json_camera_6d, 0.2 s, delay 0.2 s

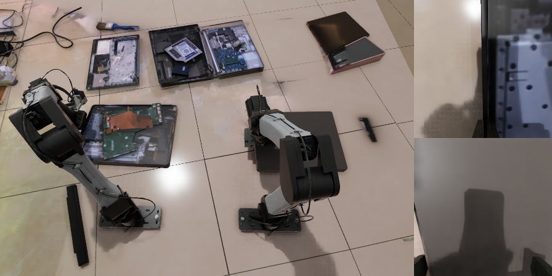R 221 11 910, 33 23 92, 94 -4 -33, 92. L -485 -43 943, 4 32 95, 99 10 -7, 5. Camera 847, -1 -47 -88
{"right": {"position": [0.221, 0.011, 0.910], "rotation": [0.042, -0.973, 0.228, 0.942, -0.038, -0.333], "gripper": 0.092}, "left": {"position": [-0.485, -0.043, 0.943], "rotation": [0.116, -0.943, 0.313, 0.993, 0.099, -0.070], "gripper": 0.005}}

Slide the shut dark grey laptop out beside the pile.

{"right": {"position": [0.294, 0.007, 0.896], "rotation": [0.061, -0.974, 0.218, 0.871, -0.055, -0.489], "gripper": 0.092}, "left": {"position": [-0.484, -0.040, 0.945], "rotation": [0.116, -0.936, 0.331, 0.992, 0.093, -0.082], "gripper": 0.000}}
